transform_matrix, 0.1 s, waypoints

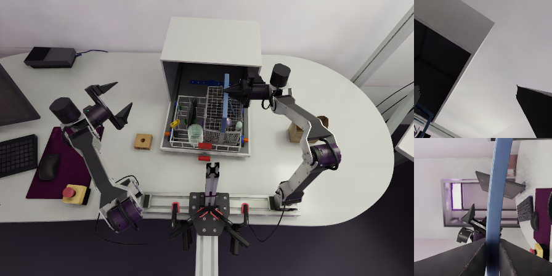R 341 -53 308, 3 100 -5, -2 -5 -100, 9. L 298 310 335, 84 -53 -11, 34 36 87, 87. Camera -188 14 920, 48 0 -88, 2 -100 1
right matrix: 1.000 -0.015 0.026 0.341 -0.027 -0.048 0.998 -0.053 -0.014 -0.999 -0.048 0.308; gripper: 0.009
left matrix: 0.414 0.343 0.843 0.298 0.769 0.365 -0.526 0.310 -0.488 0.866 -0.112 0.335; gripper: 0.087

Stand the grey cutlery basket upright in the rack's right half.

right matrix: 1.000 -0.011 0.028 0.340 -0.029 -0.049 0.998 -0.054 -0.009 -0.999 -0.049 0.297; gripper: 0.000
left matrix: 0.407 0.349 0.844 0.298 0.769 0.367 -0.523 0.310 -0.492 0.862 -0.119 0.334; gripper: 0.088
